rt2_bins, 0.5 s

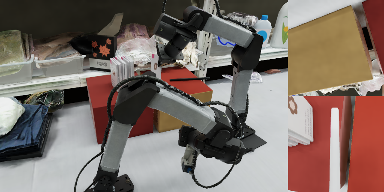R 215 -35 329, 61 12 -78, -7 -98 -20, 5. L -18 -7 156, 83 -29 -47, 45 86 26, 44. Camera -494 426 687, 75 -41 -52, -48 -88 0

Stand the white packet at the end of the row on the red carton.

0 165 143 118 93 105 133 255 123 135 132 127 129 122 132
